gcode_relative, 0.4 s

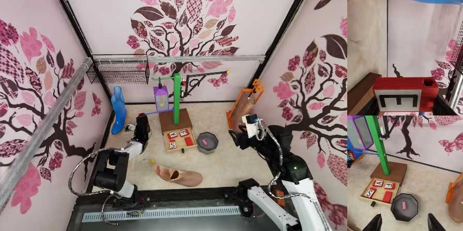R 217 -225 362, 85 36 -39, 39 -92 0, 55. L 441 259 187, 95 14 -27, 26 8 96, 65. Camera -137 84 911, 64 -3 -77, -4 -100 0

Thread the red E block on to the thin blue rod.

T1 G91 G1 X0.0 Y0.0 Z0.0 A0.0 B0.0 C0.0 S54.2
T2 G91 G1 X1.5 Y-9.1 Z1.7 A0.4 B0.4 C0.1 S24.5
